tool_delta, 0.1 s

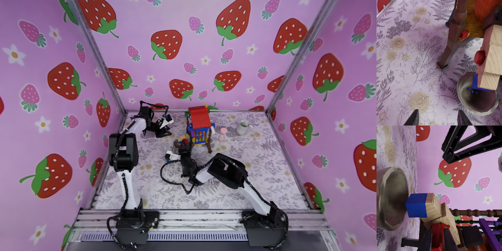R -36 788 510, -15 -1 99, -4 -100 -1, 13. L -128 769 593, 70 67 25, 33 1 -94, 41. Camera 882, -1 77 64, 100 1 0

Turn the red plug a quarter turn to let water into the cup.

R499507501502501523499 L500500500500500500499
